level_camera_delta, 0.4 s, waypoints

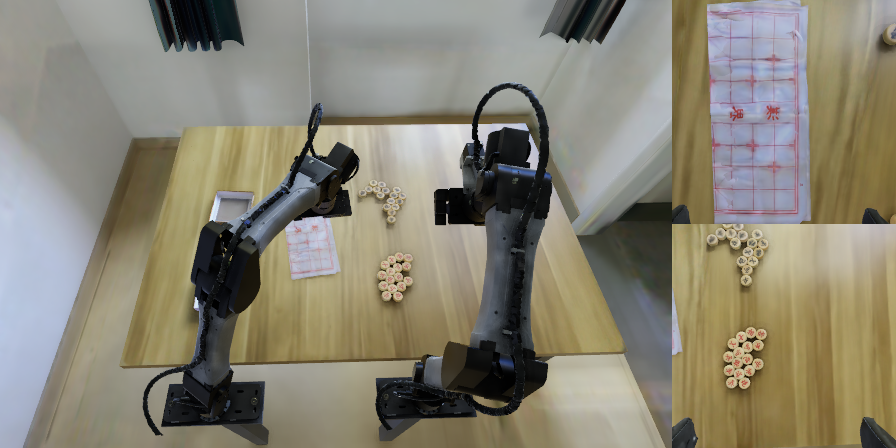R 258 611 446, 2 88 48, 100 -2 0, 93. L -25 776 565, -6 92 38, 99 0 13, 92. Camera 932, 1 83 56, 100 -2 0

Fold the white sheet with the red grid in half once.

R482539499497500500473 L500500500500500500501
